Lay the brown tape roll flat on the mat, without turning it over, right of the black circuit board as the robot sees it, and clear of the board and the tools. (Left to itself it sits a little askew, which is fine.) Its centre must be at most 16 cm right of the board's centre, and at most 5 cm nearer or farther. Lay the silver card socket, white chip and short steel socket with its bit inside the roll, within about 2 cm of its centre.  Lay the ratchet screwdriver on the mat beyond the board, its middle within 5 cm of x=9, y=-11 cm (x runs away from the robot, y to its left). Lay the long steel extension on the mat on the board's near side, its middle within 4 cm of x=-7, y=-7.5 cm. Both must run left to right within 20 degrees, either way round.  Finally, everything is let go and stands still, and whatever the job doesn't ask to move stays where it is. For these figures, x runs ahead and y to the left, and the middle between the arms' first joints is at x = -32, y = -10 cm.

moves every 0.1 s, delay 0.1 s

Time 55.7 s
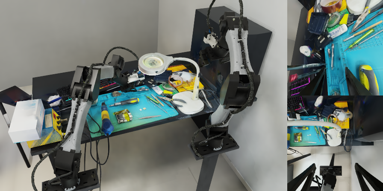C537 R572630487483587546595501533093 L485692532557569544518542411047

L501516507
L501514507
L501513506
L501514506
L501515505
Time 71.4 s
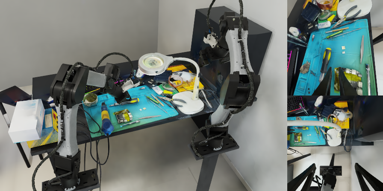C537 R572630487483587546595501533093 L480686499552572545545521413018

L499501545505490502500
L504502546506488502500
L509503545506487503500
L512502547507486503500
L518505547508485504500
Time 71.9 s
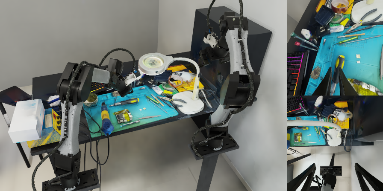C537 R572630487483587546595501533093 L483684516546569556554528421018

L520507546508484504500
L518509544507483504500
L520513540506487503500
L519514536504490502500
L518515531503492502500
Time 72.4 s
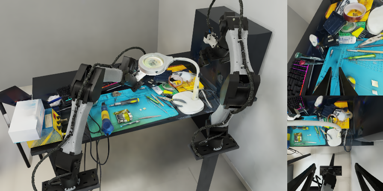C537 R572630487483587546595501533093 L494685530538564567562537430018

L516516526502494502500
L508516516500495502500
L500520513499495502500
L494523511498495502500
L493524513499496502500
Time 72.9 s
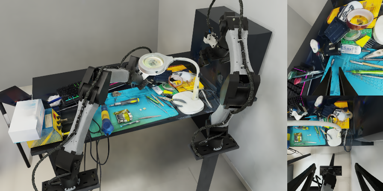C537 R572630487483587546595501533093 L499686535537562569563538432018

L493524513499496502500
L492521514500496501500
L491517515501496501500
L491515516501496501500
L491514517502497501500
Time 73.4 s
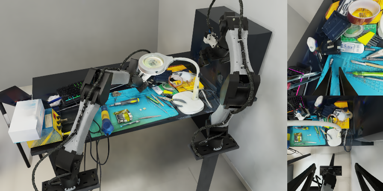C537 R572630487483587546595501533093 L498691537536563569563538432018

L493513515502497501500
L494513511501497501500
L495511510
L496510509
L496510509
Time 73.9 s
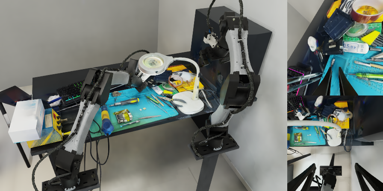C537 R572630487483587546595501533093 L497692538536563569564538433018

L496510509
L495510507
L495506505
L497501503
L499497502
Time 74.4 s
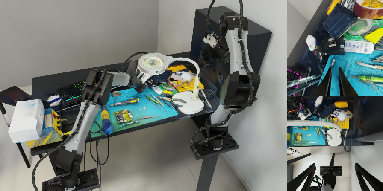C537 R572630487483587546595501533093 L496695540534563570564538434018

L500497501
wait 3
L500508500498501501500
L499516499496501502500
L499520506497501501500
L498523509498501501500
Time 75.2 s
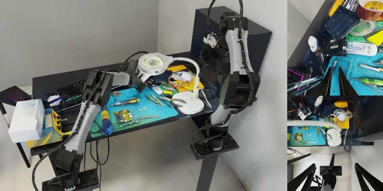C537 R572630487483587546595501533093 L497695542534562571565539435018

L496521510
L497516509500501501500
L500509506
L501508503
L500509502
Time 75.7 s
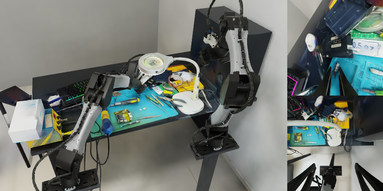C537 R572630487483587546595501533093 L496700546533562571565540435018

L500510502
L499512502
L499512503
L499509501
L500506500
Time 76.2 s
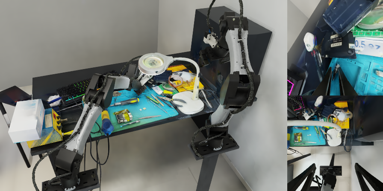C537 R572630487483587546595501533093 L495703547532562571565540436018

L501504499
L502505499
L502505498
L501504498
L501504498
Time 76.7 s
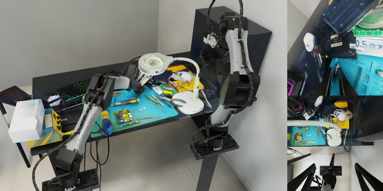C537 R572630487483587546595501533093 L495703547533562571565540435018

L500504499
L500504499
L500504499
L499504499
L499504499
L499504499
L499503499
L499503499
L499503498
L499503498
L499503498
L499503498
L499503498
L499503499
L499503499
L499503499
L499503499
L499503499
L499503499498499500482
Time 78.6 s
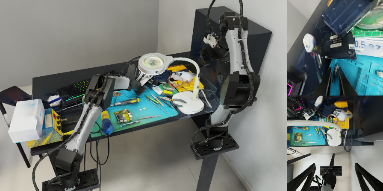C537 R572630487483587546595501533093 L495703547534561571564540435018

L499503499498499500482
L500503498498499500490
L500503498499499500490
L500503498499499500490
L499503498
L500503498
L500503498
L500503498
L500503498
L500503498
L500503498
L500503498
L503479501504501498490
L507454504508501495490
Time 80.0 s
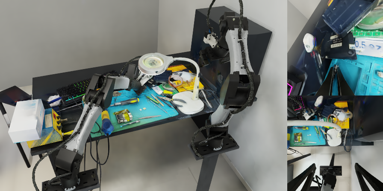C537 R572630487483587546595501533093 L495703547534561571565540435011

L518439497511505491490
L529425490513508487490
L527426493514508487490
L525426501515506488490
L521430508516504490490
L514436494510506491490
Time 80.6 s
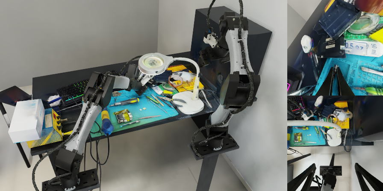C537 R572630487483587546595501533093 L499701543540561569564535432011

L512439479505508492490
L512439467502510492490
L514436477505509492490
L515437474503510491490
L516442468501512491490
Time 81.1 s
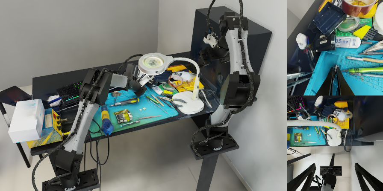C537 R572630487483587546595501533093 L498697532545565561561528426011

L514446463500512492490
L514445461501513491490
L514446461502514491490
L513449463503514491490
L512458463502514492490
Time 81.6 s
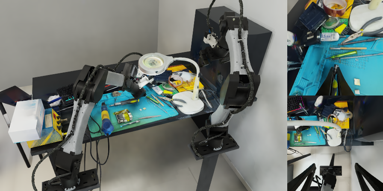C537 R572630487483587546595501533093 L498694515553571546554514417011

L510466462502514492490
L509472462502514493490
L507479469504511495490
L507482478507508497490
L509476490510507496490
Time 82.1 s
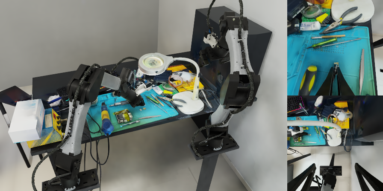C537 R572630487483587546595501533093 L496700499556576532547503412011

L511476500510506495490
L512474509511505494490
L511478510510505494490
L511483508509505495490
L511487507508505495490
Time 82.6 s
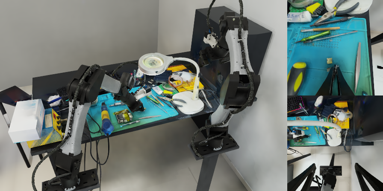C537 R572630487483587546595501533093 L496702496556577530545502411011

L511490506507505495490
L509491506507504496490
L508494504506504496490
L507497503504504497490
L506500502503504498490
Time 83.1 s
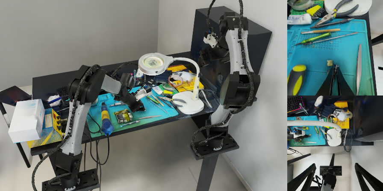C537 R572630487483587546595501533093 L497703497558575531544502410010

L506500500503504498490
L505500500503504499490
L504500499502503500490
L503500499502503500490
L503500499502503500490
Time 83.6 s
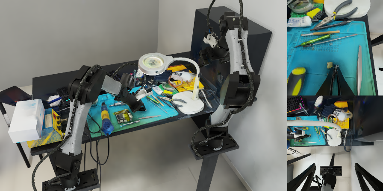C537 R572630487483587546595501533093 L498703498560574531544502410010

L503500499502503500490
L502500499502503500490
hold
hold
hold
L501500499500500500514
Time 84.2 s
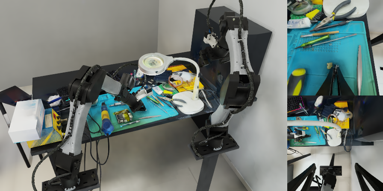C537 R572630487483587546595501533093 L498703498560573531542504409010

L501500499500500500514
L500500499500500500512
L501493503
L500493502
L500493502
L501493502
L501493502
L501493502
L500494502
L500494502
L501494502
L501494502
L501494502
L500494502
L500494502
L501494502
L501495502
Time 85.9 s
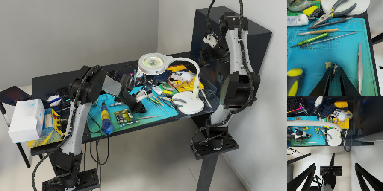C537 R572630487483587546595501533093 L498705497560574530541503409023

L501496502
L501497502
L501498501
L501498501
L501498501
L501498501
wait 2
R500497507506502500460 L501484504503500496500
R501494515512504500460 L502470508504500492500
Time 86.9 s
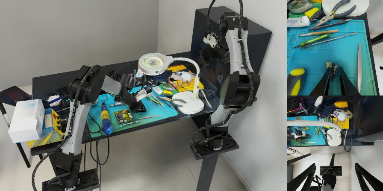C537 R572630488483587546595501532074 L498703497560574531542504409023

R501492518515505500461 L503462509505500490500
R498499520518506501481 L491463504503496492500
R495507521519508502491 L477468500500492495500
R495508517516507502500 L477480497497492497500
R496506518516508503500 L471488493495490499500
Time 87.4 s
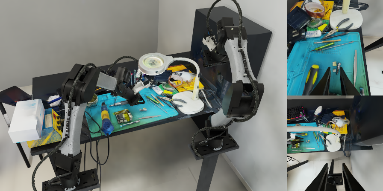C537 R569634490484579559596498529035 L494688499564567539546507412023

R496506520517509504500 L466496488492489502500
R494513519517509505500 L458500482490487504500
R492515518518510505500 L454496484491486504500
R492512519520511506500 L454495485491485504500
R492511519521512507500 L455497485491486505500
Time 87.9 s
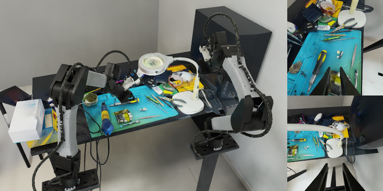C537 R565643492484570570597498524035 L482682495557569543557504418023

R491510520522512509500 L455499484490486505500
R489511521522512510500 L454501482489486505500
R488510520521512511500 L455501481489486505500
R485509519520510512500 L458500487491487504500
R482510518519508512500 L461500491493488503500
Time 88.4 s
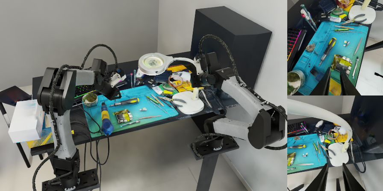C537 R557657495482554582598503519035 L464675491546575548571503429023

R481509517518507512500 L465502495495490502500
R481510518515506510500 L477505496495493501500
R482510520513506509500 L488508495495496501500
R484510521510506508500 L496510495496498500500
R483510522510506508500 L497509496496498500500
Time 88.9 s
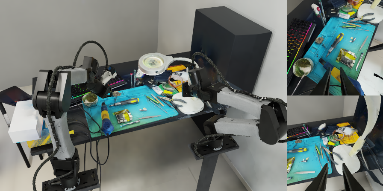C537 R549669498480547586598506519035 L456674490541576551576503435023

R482505523512506509500 L497509497497498500500
R481501526513505510500 L497507498497498500500
R480498528514505511500 L498507498497499500500
R478489535515503512500 L498505499
R475483540516501513500 L498505499
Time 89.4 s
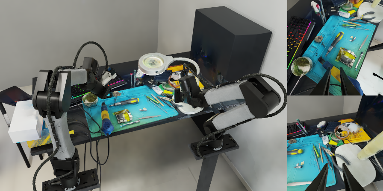C537 R542681505482545587598507517035 L456674489541577550577501436023

R477484542513499513500 L499504500
R478488544510497512500 L500504500
R480485537509496510500 L500504500
R487483538508498509500 L500504500
R495483537508500507500 L500504500
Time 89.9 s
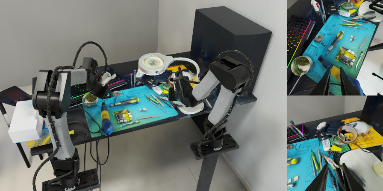C537 R536687517479543588598513517035 L455675489540577549577501436023

R501486539506502505500 L500503500
R502490533505502503500
R500490522504501502500
R498490519505501502500
R498490518504501502500
